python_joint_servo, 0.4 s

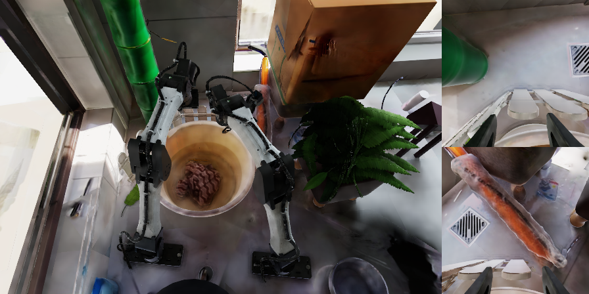R joints 32 123 124 -75 42 68, 450 -77 220, 52 -47 -71, -67 -74 -1, 51. L joints -8 125 131 -67 -8 -14, 522 169 214, 49 7 -87, 14 -99 0, 51. Camera -149 -14 961, 54 4 -84, 9 -100 1
right.servo_j([0.552, 2.139, 2.157, -1.316, 0.735, 1.183])
right.gripper.move(0.051)
left.servo_j([-0.138, 2.180, 2.279, -1.169, -0.139, -0.244])
left.gripper.move(0.051)

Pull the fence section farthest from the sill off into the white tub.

right.servo_j([0.559, 2.150, 2.170, -1.328, 0.774, 1.192])
right.gripper.move(0.050)
left.servo_j([-0.139, 2.183, 2.292, -1.163, -0.147, -0.249])
left.gripper.move(0.050)
